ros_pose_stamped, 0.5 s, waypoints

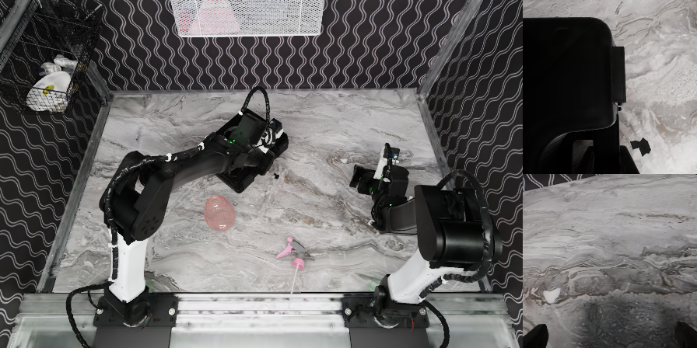R 383 -333 41, 87 -7 -49, -15 -98 -12, 93. L 417 -22 63, 44 -42 -79, -67 -75 2, 17. Camera -102 -22 852, 51 2 -86, 0 -100 -2
right_pose: {position: {x: 0.3830, y: -0.3331, z: 0.0414}, orientation: {x: -0.857, y: 0.098, z: -0.506, w: 0.014}}
right_gripper: {position: 0.0934}
left_pose: {position: {x: 0.4171, y: -0.0217, z: 0.0632}, orientation: {x: 0.886, y: -0.335, z: 0.296, w: 0.124}}
left_gripper: {position: 0.0175}

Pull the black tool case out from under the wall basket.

right_pose: {position: {x: 0.3830, y: -0.3332, z: 0.0416}, orientation: {x: -0.857, y: 0.098, z: -0.506, w: 0.014}}
left_pose: {position: {x: 0.4174, y: -0.0147, z: 0.0319}, orientation: {x: 0.897, y: -0.322, z: 0.283, w: 0.110}}
left_gripper: {position: 0.0000}
